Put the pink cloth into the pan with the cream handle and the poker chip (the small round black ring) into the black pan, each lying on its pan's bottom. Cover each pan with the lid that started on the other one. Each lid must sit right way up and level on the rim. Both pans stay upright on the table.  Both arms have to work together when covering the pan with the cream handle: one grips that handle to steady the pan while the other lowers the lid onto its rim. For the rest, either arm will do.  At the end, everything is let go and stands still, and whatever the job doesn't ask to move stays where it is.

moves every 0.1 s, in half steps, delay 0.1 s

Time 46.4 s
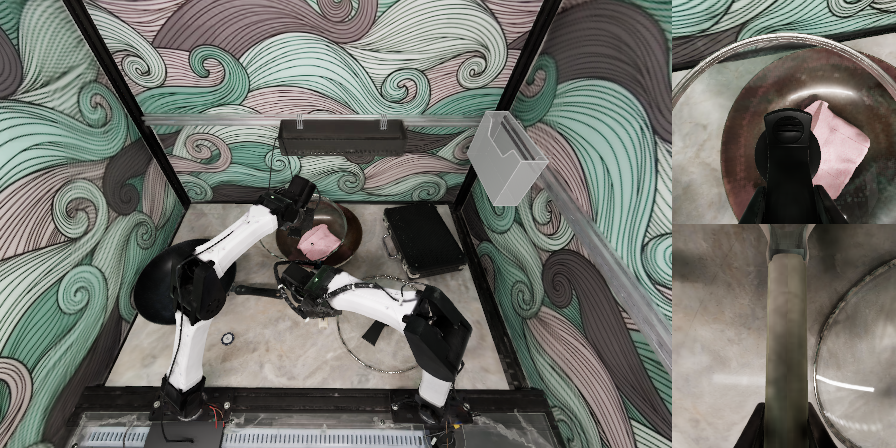C550 R490701339498596529600499509026 L472679406502579562599508486031

L573508510500526483490
L573508510499524481490
L567506505499522481490
L562504503499520481490
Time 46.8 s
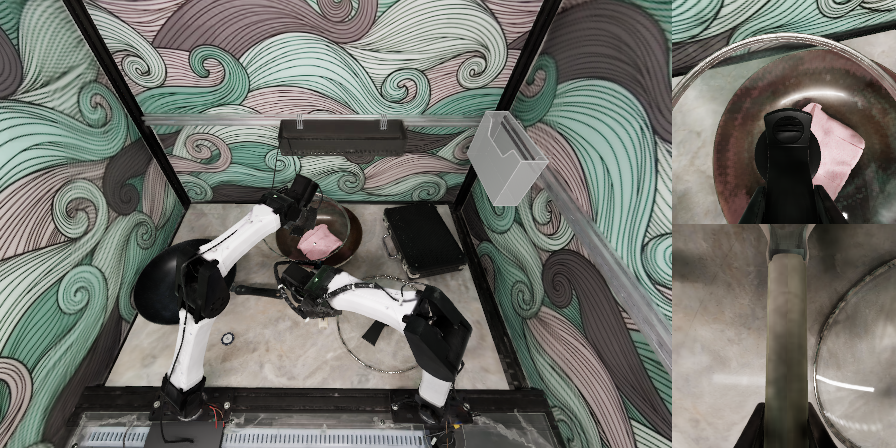C550 R490701339498596529600499509026 L474680407504579561598508483031

L559502502499518481490
L557502503499518481490
L557502503499518481490
L557504503499518481490
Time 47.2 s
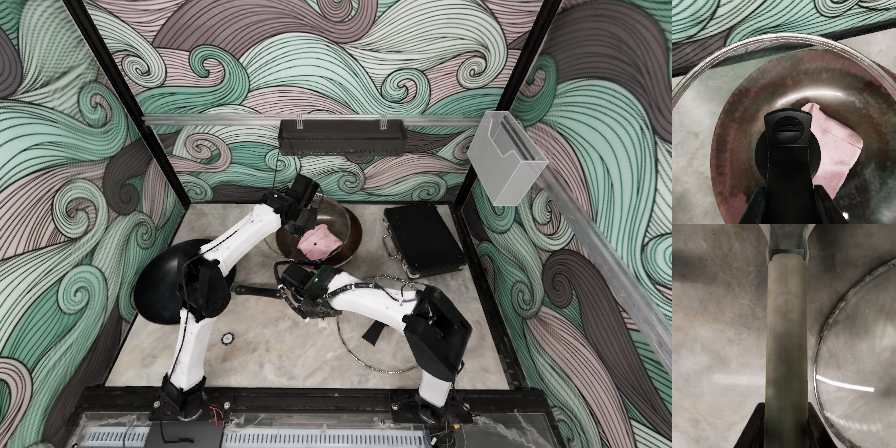C550 R490701339498596529600499509026 L475679407505579561598507482031

L555504502500516483490
L546500503500514485490
L534494504501510487490
L521488504502506488490
